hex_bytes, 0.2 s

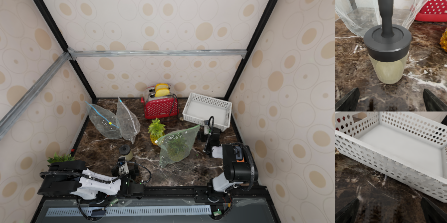R 271 825 510, 5 52 85, 98 -18 5, 93. L -236 830 284, -15 42 89, 99 2 16, 93. Camera 883, 0 77 64, 100 -1 0

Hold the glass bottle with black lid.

8008008008008008000007B27F380C80E823829000
